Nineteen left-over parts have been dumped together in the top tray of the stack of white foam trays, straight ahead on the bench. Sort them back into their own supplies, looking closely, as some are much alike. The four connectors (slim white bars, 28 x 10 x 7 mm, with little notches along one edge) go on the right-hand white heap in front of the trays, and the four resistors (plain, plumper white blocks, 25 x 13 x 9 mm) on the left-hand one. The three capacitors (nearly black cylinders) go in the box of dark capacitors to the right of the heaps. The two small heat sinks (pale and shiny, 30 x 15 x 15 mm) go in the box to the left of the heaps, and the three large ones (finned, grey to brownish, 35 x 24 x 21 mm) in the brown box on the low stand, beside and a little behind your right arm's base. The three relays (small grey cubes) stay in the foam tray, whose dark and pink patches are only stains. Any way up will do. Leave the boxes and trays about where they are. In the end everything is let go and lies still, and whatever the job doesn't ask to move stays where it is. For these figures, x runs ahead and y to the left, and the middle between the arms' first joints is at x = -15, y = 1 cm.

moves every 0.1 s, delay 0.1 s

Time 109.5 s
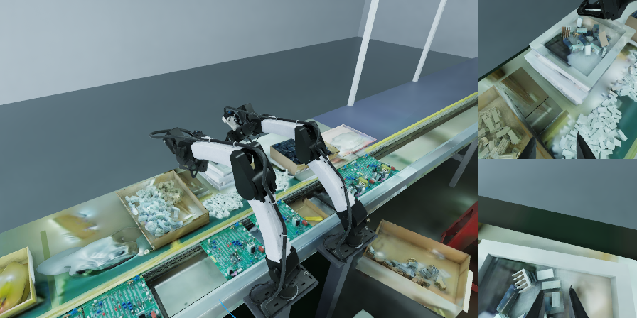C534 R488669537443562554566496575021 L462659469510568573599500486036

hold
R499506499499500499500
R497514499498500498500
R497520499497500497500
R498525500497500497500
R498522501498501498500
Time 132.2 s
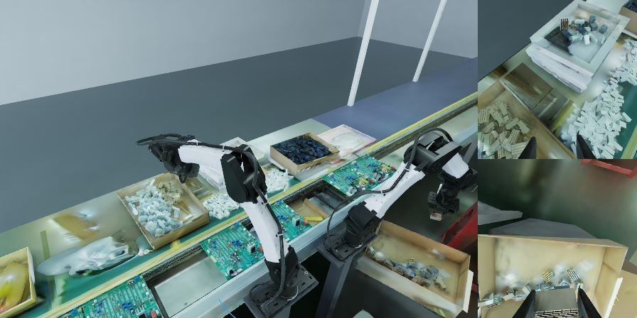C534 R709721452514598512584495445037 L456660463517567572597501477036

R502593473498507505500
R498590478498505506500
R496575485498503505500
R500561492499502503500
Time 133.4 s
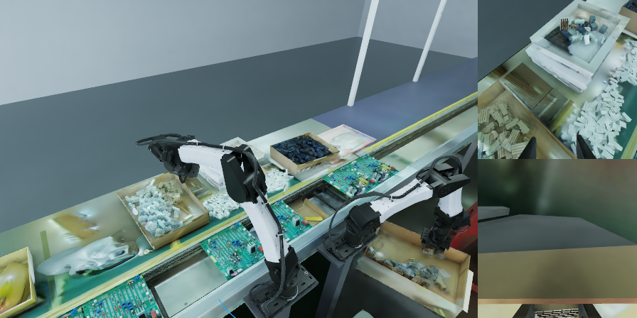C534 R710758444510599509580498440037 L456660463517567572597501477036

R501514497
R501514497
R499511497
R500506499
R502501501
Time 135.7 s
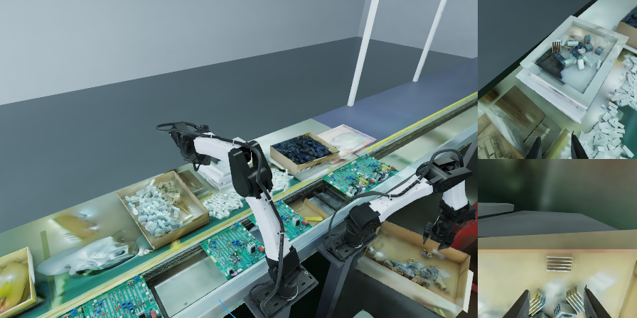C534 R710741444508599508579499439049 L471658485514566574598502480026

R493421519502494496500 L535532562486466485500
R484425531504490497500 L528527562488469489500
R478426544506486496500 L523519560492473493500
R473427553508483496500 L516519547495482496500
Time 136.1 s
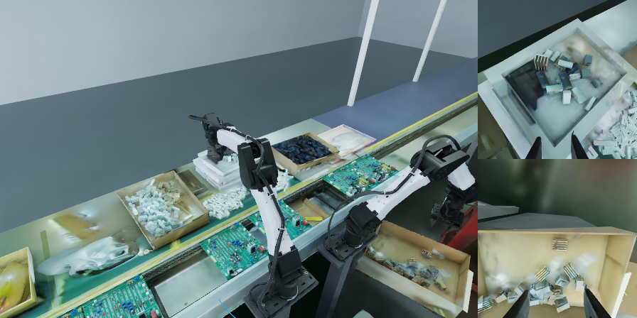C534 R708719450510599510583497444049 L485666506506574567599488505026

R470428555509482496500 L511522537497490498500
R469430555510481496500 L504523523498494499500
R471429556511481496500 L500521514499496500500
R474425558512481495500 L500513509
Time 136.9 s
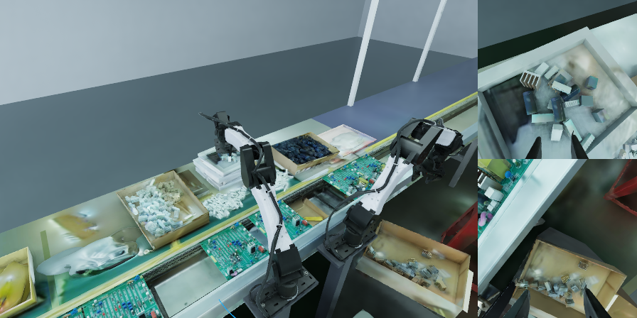C534 R690681482504596527598502479049 L488671515501575566598487513026

R437434549516476497500 L502509503
R423451540516475499500 L500505502
R415466533515474500500 L499498501
R409480526514473502500 L499495501
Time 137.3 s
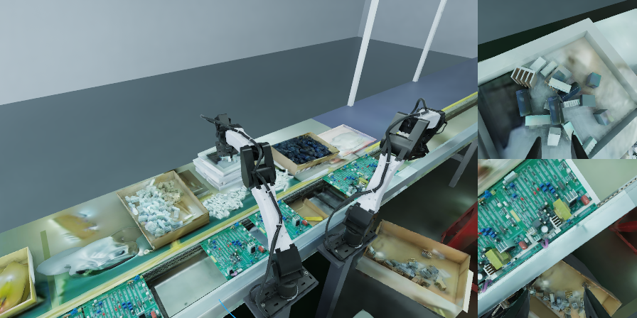C534 R669668496498591540600500504049 L489675515502576565598486513026

R408487524513472504500 L499495501
R408490523512471505500 L500495501
R408490522512470505500 L500495501
R408489521512470506500 L499495501
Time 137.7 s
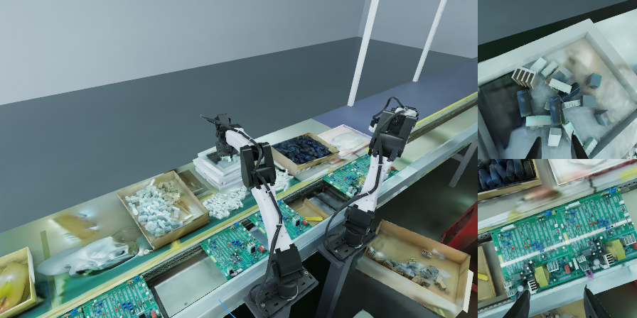C534 R642668505483587546594501534049 L489675515502576565598486513026

R408488520512470507500 L499495501
R409485519512470508500 L500496500
R408484517511471508500 L500498500
R409483517510472509500
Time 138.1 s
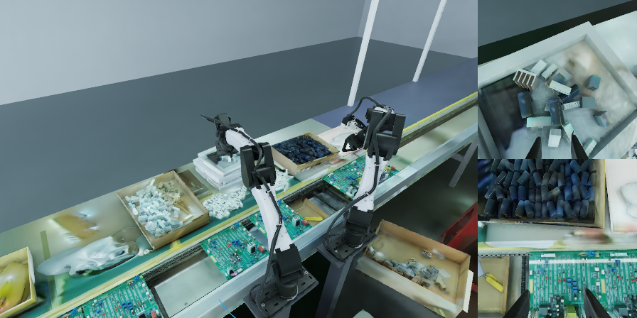C534 R615667514464581546579501561049 L489674516501576565598487513026

R410484517509472509500
R412485520508474509500
R414484524507475509500
R414483524506477509500
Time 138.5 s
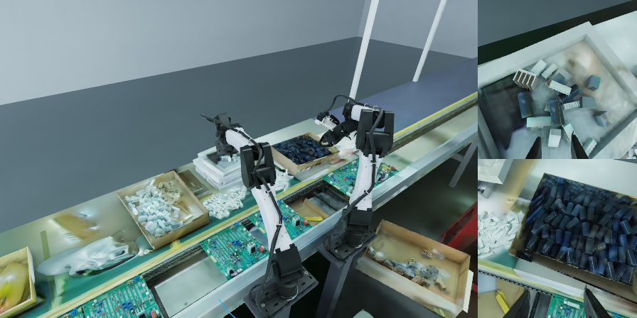C534 R587665521446575538558500581049 L489674516501576565598487513026

R415482523505478510500
R424484518504481509500
R433485514502484508500
R452487507500489507500
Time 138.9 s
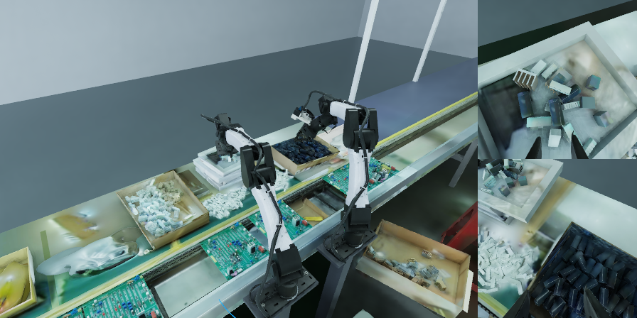C534 R563662530435570529539498592049 L489674516501576565598487513026

R465488504500492506500
R480490499499496505500
R486491497499497504500
R489492495499498503500
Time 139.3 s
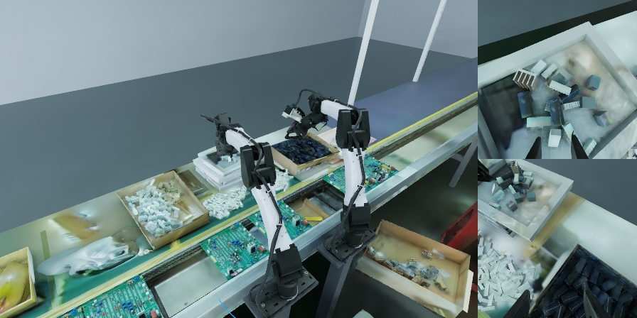C534 R557661533432568527535498594049 L489674516501576565598487513026

R489492495499498503500
R490493494498498503500
R490493494498498503500
R492494496499498503500
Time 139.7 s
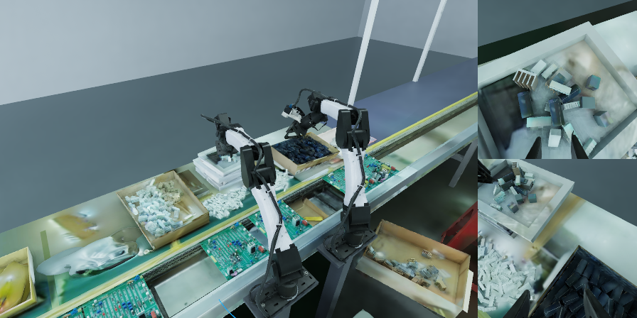C534 R556660532431568526534499594049 L489674516501576565598487513026

R495496498
R498498498
hold
hold
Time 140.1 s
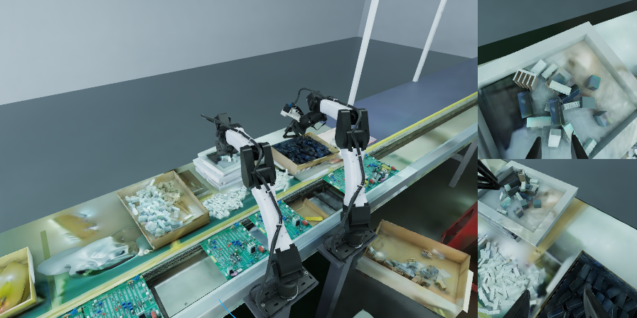C534 R554659532429566525533500594049 L489674516501576565598487513026

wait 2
L499507498498500500500
L498515497497500499500
L498520497496500498500
L499526497495500498500
L498528497494500498500
L498531496494500498500
L498528497495500498500
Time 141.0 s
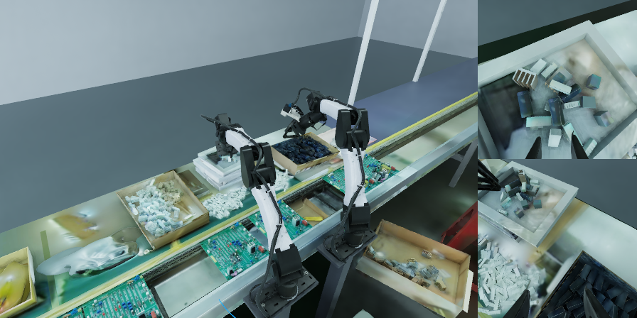C534 R554659532429566525533500594049 L489676515502577564598486514026

L498522497496500499500
L498521497496500499500
L498521497496500499500
L498521497496500499500
L498521497496500499500
L498521497496500499500
L498519497496500499500
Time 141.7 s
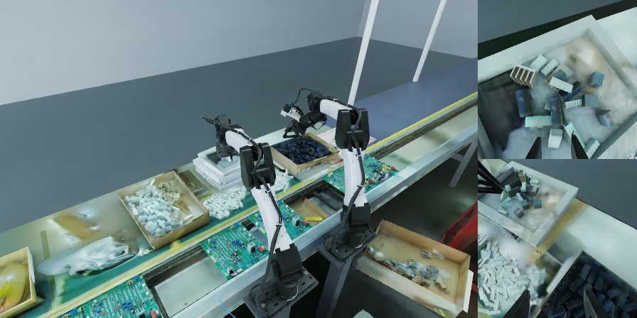C534 R554659532429566525533500594049 L489677515502577564598486514026

L498516498497500499500
L499510498
L500504499
L500501499
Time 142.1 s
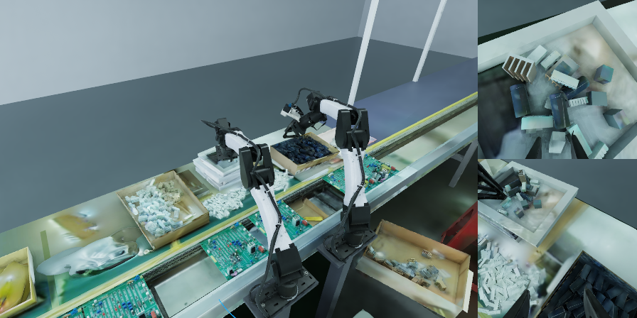C534 R554659532429566525533500594049 L489681515503579562598486514026

hold
L500501499500500500495
L500500499500500500495
L501501498499500500490
L500500498499500500490
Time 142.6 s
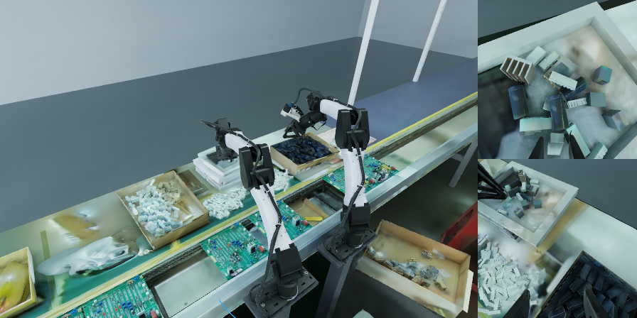C534 R554659531429566525533500594049 L489681516504578562598485513018

L500499498499500500491
L499498498499499501493
L499480499503499502494
L499461499506499503495
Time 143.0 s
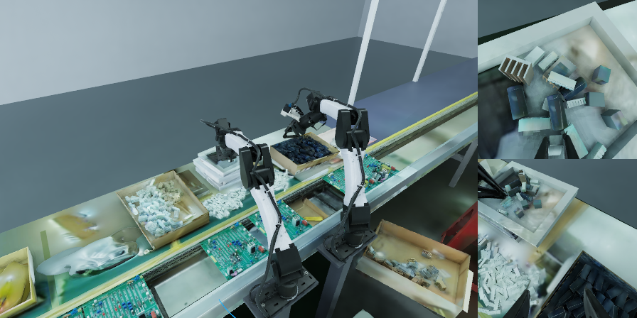C534 R554659531429566525533500594049 L489681515504578562598485513014

L499442497509499504505
L501423498513500505500
L502422493512501504500
L503432486508501502500
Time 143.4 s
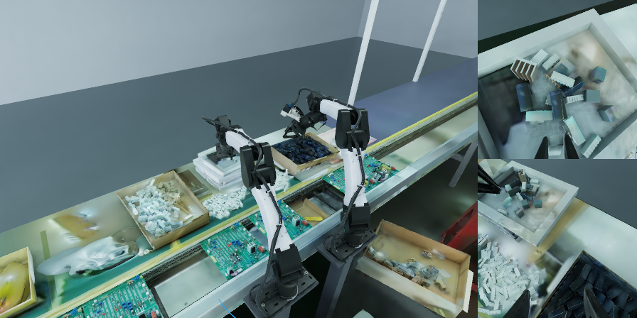C534 R554660531429566525533500594049 L489672513501577564598487514014

L505451478502501500500
L505466474498501499500
L502473479499501499500
L499472486
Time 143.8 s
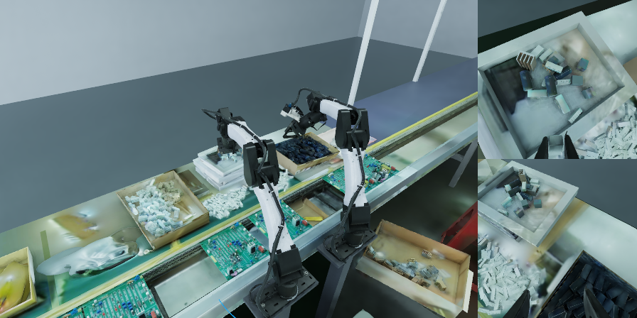C534 R554660531429566525533500594049 L492668505503582558598487514014

L498470493506501501500
L498469497507501501500
L498467501507501501500
L499468501507500501500
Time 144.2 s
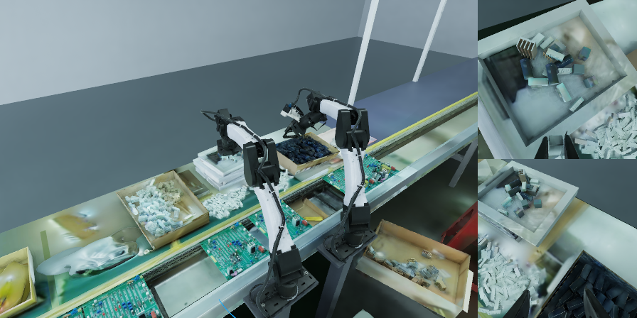C534 R554660531429566525533500594049 L492668503503583556598487514014

L498467502508500501500
L498466504509500501500
L498469503508500501500
L499476503506500501500
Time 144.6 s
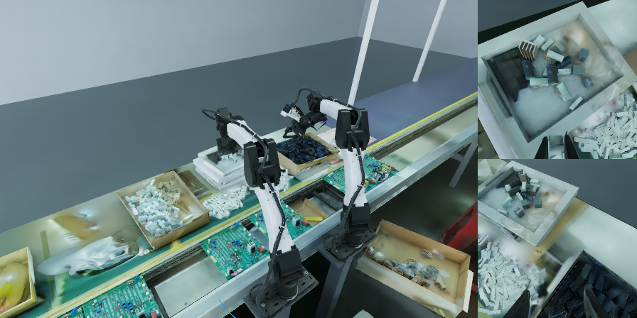C534 R554660531429566525533500594049 L491664502502581558598487514014

L500485504504500500500
L501494503
hold
hold
